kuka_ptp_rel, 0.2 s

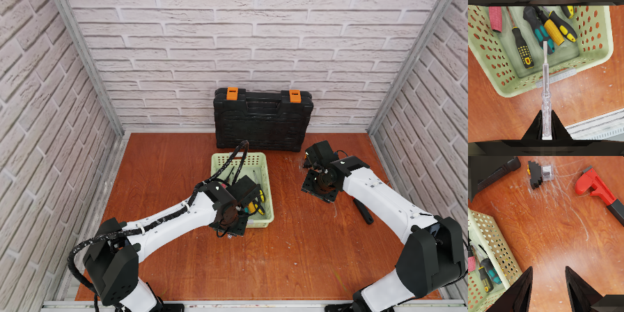R joints 17 90 74 -54 10 47, 340 -205 141, 37 -4 -93, -43 -89 -14, 46. L joints -50 90 73 -60 -4 -32, 220 66 123, 19 -11 -98, -31 -95 5, 13. Camera -129 64 891, 64 0 -77, -1 -100 0

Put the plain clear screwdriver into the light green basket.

R: PTP_REL {A1 -3.87, A2 -3.39, A3 -5.08, A4 4.11, A5 1.11, A6 -2.38}
R: GRIP(46.0)
L: PTP_REL {A1 2.18, A2 5.28, A3 5.64, A4 -0.32, A5 -0.13, A6 -4.03}
L: GRIP(0.0)
